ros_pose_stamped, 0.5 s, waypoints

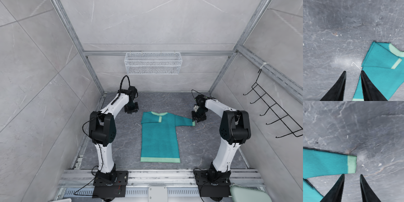R 374 -299 42, -2 0 -100, -14 -99 0, 34. L 414 204 108, 13 -4 -99, 22 -97 7, 33. Camera -47 64 799, 64 0 -77, 0 -100 0
right_pose: {position: {x: 0.3739, y: -0.2988, z: 0.0421}, orientation: {x: 0.997, y: -0.070, z: -0.012, w: 0.001}}
right_gripper: {position: 0.0337}
left_pose: {position: {x: 0.4136, y: 0.2039, z: 0.1084}, orientation: {x: 0.991, y: 0.112, z: 0.064, w: 0.028}}
left_gripper: {position: 0.0326}

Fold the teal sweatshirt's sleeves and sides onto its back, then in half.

right_pose: {position: {x: 0.3724, y: -0.2984, z: 0.0085}, orientation: {x: 0.997, y: -0.070, z: -0.007, w: 0.000}}
right_gripper: {position: 0.0339}
left_gripper: {position: 0.0341}
